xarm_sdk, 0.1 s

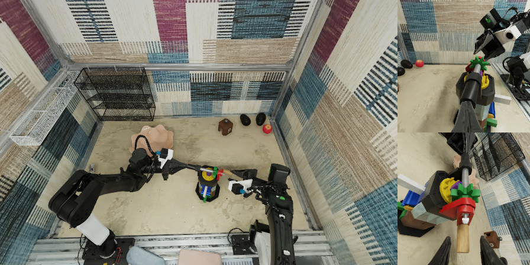R 215 -210 196, 57 76 -32, 66 -19 73, 36. L 266 -14 198, 0 -100 0, -100 0 0, 0. Camera -132 -73 893, 64 -1 -77, -3 -100 -1
right.set_servo_cartesian([215.1, -210.1, 195.8, 113.5, -37.5, 128.4])
right.set_gripper_position(327)
left.set_servo_cartesian([266.0, -13.6, 197.6, -162.3, -89.9, -108.0])
left.set_gripper_position(0)

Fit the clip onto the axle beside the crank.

right.set_servo_cartesian([215.1, -212.7, 197.5, 114.5, -37.5, 126.4])
right.set_gripper_position(283)
